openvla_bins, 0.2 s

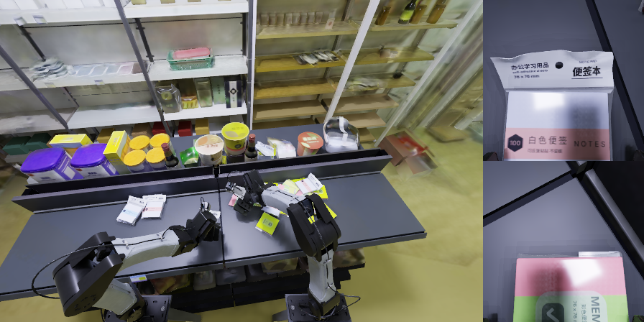R -7 187 919, -45 31 84, 40 -77 50, 92. L -150 281 841, 10 8 99, 99 9 -11, 90. Camera 854, -1 -65 -76

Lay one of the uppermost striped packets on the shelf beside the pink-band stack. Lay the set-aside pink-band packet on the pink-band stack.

128 128 128 128 128 128 255 128 128 128 128 128 128 250
